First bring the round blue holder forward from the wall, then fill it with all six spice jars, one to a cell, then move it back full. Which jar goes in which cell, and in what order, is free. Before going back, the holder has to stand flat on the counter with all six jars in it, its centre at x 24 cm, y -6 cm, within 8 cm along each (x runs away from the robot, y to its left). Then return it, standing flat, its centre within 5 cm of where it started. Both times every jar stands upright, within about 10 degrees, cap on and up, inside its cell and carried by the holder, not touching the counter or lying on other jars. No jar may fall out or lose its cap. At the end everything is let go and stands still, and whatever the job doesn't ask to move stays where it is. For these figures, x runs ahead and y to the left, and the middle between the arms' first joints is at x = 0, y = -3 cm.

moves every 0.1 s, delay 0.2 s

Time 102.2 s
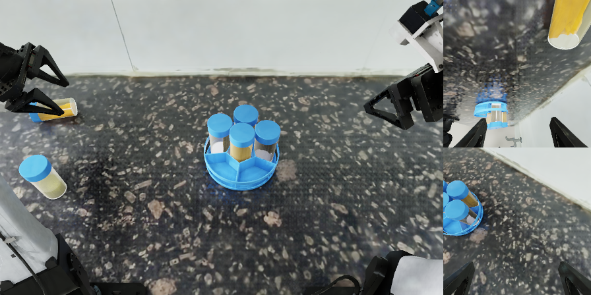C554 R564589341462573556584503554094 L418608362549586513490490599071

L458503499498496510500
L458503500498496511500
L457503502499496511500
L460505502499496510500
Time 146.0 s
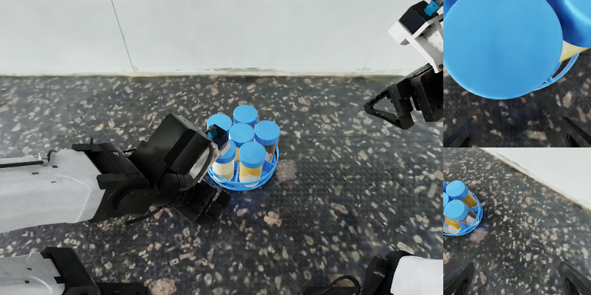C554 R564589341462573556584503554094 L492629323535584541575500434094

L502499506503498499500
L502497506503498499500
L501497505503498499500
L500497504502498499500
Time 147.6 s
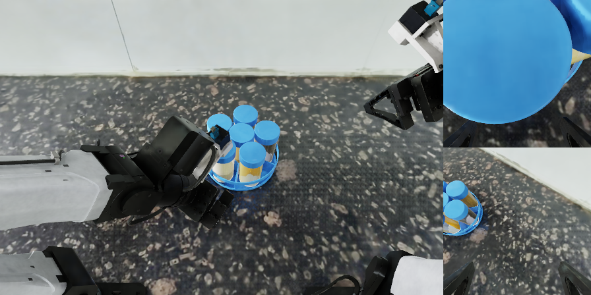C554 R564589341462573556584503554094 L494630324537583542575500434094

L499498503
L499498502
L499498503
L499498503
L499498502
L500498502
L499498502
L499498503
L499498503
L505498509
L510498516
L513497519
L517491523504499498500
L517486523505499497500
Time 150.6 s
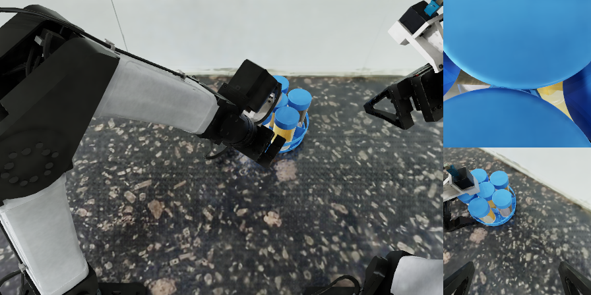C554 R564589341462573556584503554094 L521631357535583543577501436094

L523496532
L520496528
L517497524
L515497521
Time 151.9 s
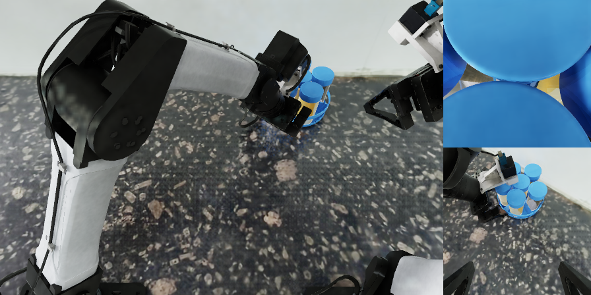C554 R564589341462573556584503554094 L532633370534584543577501436094

L483448481504501498500
L484440482504501497500
L484440481
L482444479
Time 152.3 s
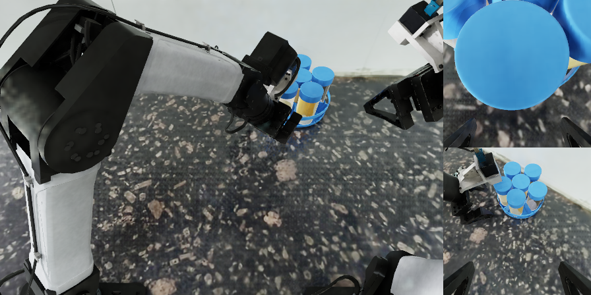C554 R564589341462573556584503554094 L526622364536583544577501436094

L483453480
L485458482498500503500
L491469489
L495477494
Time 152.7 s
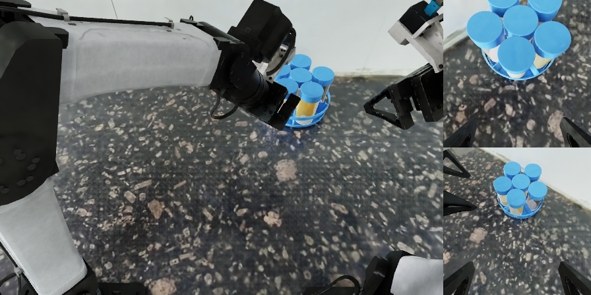C554 R564589341462573556584503554094 L522610359536582544577501436094

L497485496
L499487497
L501486500
L503487501503501498500
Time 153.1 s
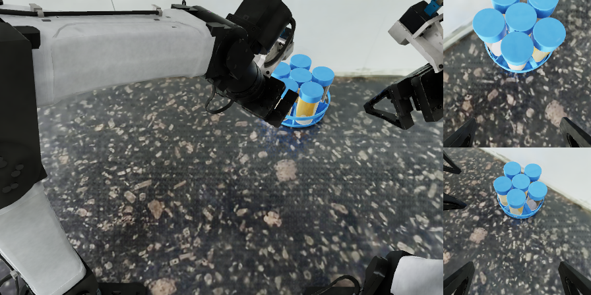C554 R564589341462573556584503554094 L520606357534584542577501436094

L503490502502501498500
L503492502
L503492502
L503492502503500498500
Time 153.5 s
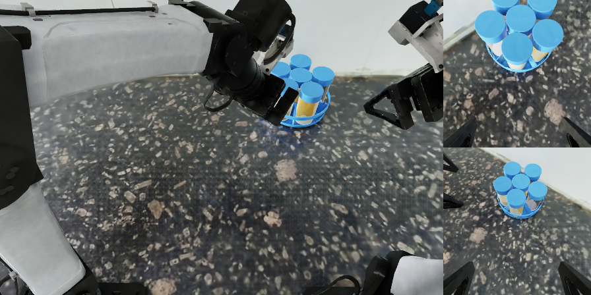C554 R564589341462573556584503554094 L519605357534584542577501436094

L503492502503500498500
L503492502503500498500
L503492502502500498500
L503493502
L503494502
L503494502
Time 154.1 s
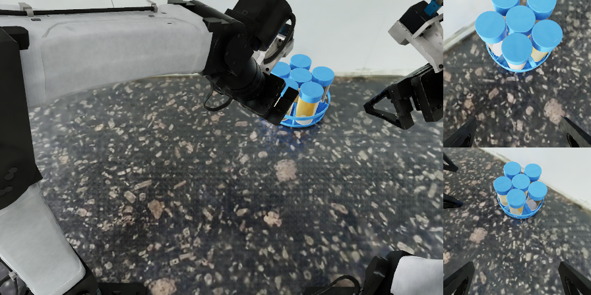C554 R564589341462573556584503554094 L520604356534584542577501436094

L503494502
L503494502
L503494502
L503494502
L503494502
L503494502
L502495502
L501497502
L501499502
hold
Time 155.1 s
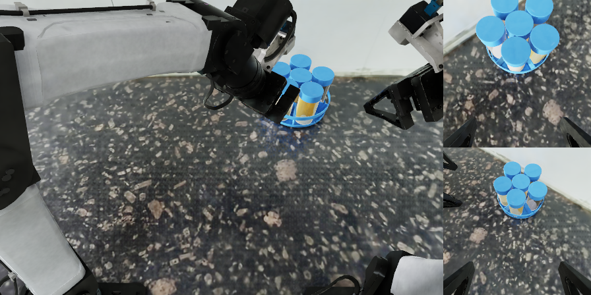C554 R564589341462573556584503554094 L520603357535583543577501436094

hold
hold
hold
hold
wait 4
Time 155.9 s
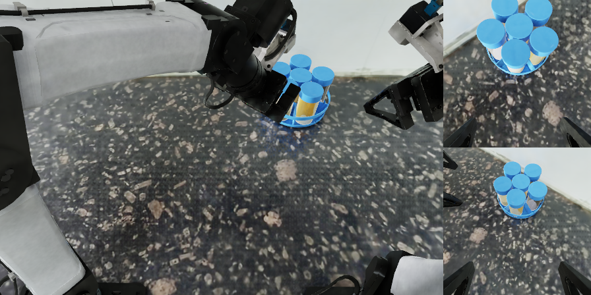C554 R564589341462573556584503554094 L520603357536583544577501436094

hold
hold
hold
hold
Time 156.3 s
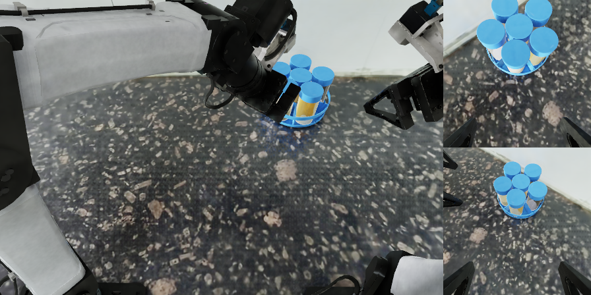C554 R564589341462573556584503554094 L520603357536583544577501436094

done
